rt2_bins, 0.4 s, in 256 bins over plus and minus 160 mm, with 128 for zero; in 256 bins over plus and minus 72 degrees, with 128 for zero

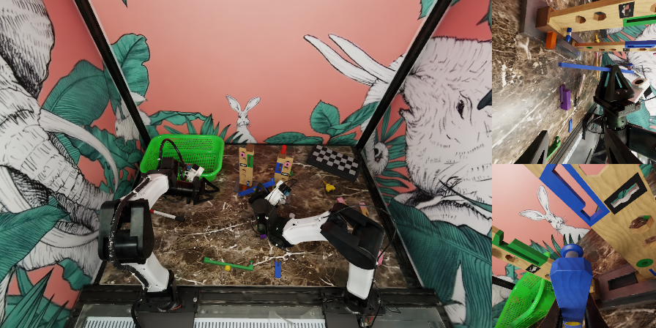R 367 -12 154, 99 2 -16, -10 -68 -73, 20. L 330 176 161, 15 -87 -48, 2 -48 88, 55. Camera -122 54 879, 64 0 -77, 1 -100 1

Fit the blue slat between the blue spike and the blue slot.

0 135 123 127 130 128 125 255 128 128 128 128 128 128 103
